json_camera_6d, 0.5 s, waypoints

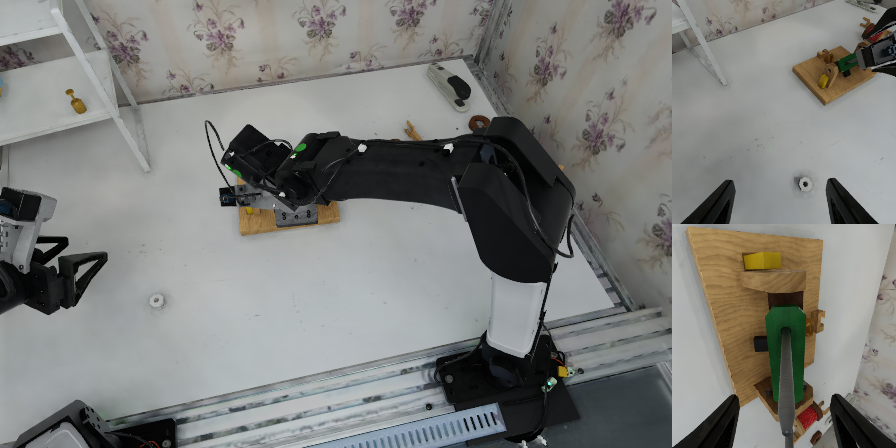R -73 -58 753, -8 -8 99, -8 -99 -9, 68. L -357 38 597, 33 -34 88, 92 31 -23, 67. Camera 712, 0 -54 -84
{"right": {"position": [-0.073, -0.058, 0.753], "rotation": [-0.993, 0.091, -0.076, -0.084, -0.993, -0.088], "gripper": 0.068}, "left": {"position": [-0.357, 0.038, 0.597], "rotation": [0.199, -0.887, -0.417, 0.922, 0.313, -0.227], "gripper": 0.067}}

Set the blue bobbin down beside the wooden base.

{"right": {"position": [0.075, -0.105, 0.713], "rotation": [-0.908, -0.412, -0.071, 0.415, -0.909, -0.035], "gripper": 0.069}, "left": {"position": [-0.435, 0.066, 0.629], "rotation": [-0.234, -0.917, -0.322, 0.957, -0.276, 0.090], "gripper": 0.066}}
